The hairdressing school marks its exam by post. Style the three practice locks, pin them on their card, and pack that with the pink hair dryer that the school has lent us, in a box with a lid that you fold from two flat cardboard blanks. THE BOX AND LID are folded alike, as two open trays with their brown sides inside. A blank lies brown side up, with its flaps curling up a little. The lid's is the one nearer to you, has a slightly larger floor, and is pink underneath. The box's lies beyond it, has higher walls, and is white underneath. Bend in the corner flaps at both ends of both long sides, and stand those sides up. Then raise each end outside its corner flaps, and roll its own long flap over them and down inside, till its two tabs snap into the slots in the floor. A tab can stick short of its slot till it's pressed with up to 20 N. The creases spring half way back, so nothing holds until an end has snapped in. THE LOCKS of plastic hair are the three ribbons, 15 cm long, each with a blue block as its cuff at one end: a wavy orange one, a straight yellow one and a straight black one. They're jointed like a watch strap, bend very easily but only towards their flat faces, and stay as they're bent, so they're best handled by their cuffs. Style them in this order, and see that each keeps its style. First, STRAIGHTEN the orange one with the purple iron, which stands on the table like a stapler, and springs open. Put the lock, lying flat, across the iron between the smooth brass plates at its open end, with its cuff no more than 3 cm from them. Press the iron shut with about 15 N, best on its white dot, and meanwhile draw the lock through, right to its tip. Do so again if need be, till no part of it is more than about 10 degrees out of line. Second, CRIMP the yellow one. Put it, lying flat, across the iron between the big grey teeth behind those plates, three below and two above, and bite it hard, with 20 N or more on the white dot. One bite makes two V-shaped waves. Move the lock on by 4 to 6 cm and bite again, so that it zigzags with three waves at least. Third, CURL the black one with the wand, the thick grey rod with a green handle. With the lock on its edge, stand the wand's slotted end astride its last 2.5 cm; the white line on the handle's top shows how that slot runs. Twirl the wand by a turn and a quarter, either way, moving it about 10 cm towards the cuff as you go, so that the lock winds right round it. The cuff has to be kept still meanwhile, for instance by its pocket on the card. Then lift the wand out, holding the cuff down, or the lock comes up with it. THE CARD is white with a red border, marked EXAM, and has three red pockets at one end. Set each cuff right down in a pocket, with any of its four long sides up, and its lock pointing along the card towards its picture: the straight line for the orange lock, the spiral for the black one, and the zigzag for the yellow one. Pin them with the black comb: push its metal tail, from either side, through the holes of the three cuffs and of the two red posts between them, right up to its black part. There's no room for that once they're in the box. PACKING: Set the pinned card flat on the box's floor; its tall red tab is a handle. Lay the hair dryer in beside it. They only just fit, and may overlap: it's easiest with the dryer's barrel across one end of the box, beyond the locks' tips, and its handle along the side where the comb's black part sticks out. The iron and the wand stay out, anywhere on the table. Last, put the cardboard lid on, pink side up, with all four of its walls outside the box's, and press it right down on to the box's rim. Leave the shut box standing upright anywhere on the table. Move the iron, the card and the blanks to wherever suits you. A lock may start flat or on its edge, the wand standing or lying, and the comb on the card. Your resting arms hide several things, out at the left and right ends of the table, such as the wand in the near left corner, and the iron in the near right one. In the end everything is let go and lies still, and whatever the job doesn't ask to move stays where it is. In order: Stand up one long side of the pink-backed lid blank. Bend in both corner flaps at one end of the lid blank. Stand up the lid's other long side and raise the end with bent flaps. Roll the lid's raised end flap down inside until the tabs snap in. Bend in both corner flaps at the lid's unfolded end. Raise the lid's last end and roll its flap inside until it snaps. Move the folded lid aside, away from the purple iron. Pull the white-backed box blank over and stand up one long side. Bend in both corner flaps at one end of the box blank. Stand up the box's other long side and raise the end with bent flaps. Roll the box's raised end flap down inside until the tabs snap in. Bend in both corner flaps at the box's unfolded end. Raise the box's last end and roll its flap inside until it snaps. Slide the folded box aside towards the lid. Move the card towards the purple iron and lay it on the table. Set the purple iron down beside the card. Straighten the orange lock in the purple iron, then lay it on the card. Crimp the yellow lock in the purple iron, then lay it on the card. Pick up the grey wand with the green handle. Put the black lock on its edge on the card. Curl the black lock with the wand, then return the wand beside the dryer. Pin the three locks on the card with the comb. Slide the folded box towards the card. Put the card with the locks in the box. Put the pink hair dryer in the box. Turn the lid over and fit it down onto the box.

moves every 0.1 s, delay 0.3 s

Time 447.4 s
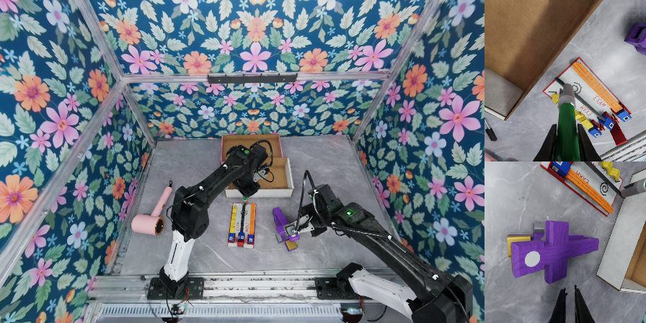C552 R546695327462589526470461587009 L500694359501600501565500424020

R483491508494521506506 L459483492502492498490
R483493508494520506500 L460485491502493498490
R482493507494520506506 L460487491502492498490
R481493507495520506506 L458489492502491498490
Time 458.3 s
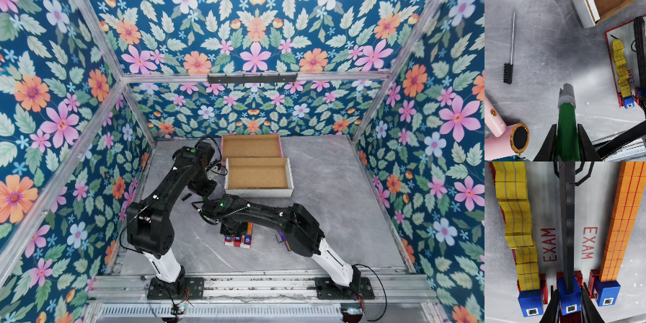C552 R492721325515599498598485487021 L458690355500600500587500450020

R512495499502500494490
R512495499502500494490
R512495499502500494490
R512495499502500494490
R511496500502500494490
R508496500501500496490
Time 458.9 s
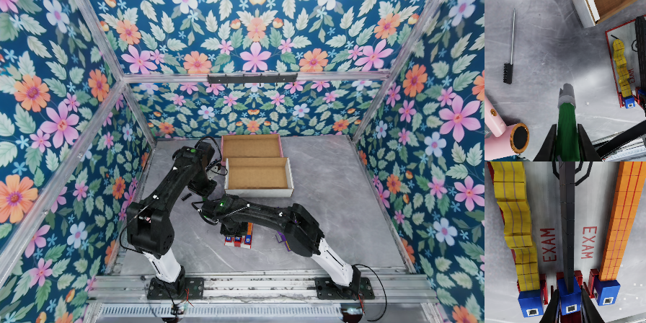C552 R492721325516599498598484487021 L458690355500600500587500450020

R503497500
R501497501
R500498501
R500498501
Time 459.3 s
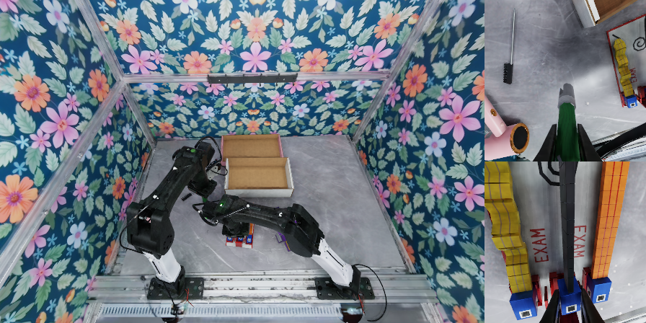C552 R495720324521598499597479487021 L458690355500600500587500450020

R499498501
R499498501
R499498501
R499498501
R499498501
R499498501
R499498501
R498498501
R497498501
R497499501
